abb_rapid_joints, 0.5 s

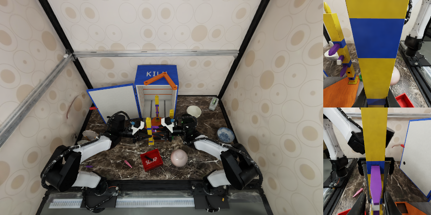R joints 30 80 38 32 -59 -9, 236 -3 245, 1 100 -7, 100 -1 0, 26. L joints -25 80 37 20 64 22, 238 31 210, -1 -99 -17, -100 1 -1, 22. Camera -145 -36 907, 64 0 -77, -1 -100 0
T_ROB_R: MoveAbsJ [30.2,80.0,38.1,32.5,-59.5,-8.8], vmax, fine, tool0;
T_ROB_R: g_MoveTo 26.2;
T_ROB_L: MoveAbsJ [-25.3,80.1,36.6,19.9,63.6,22.1], vmax, fine, tool0;
T_ROB_L: g_MoveTo 21.9;

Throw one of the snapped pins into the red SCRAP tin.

T_ROB_R: MoveAbsJ [29.2,79.4,37.7,32.0,-60.5,-9.4], vmax, fine, tool0;
T_ROB_R: g_MoveTo 0.0;
T_ROB_L: MoveAbsJ [-25.4,80.0,36.6,19.9,63.4,22.1], vmax, fine, tool0;
T_ROB_L: g_MoveTo 0.0;
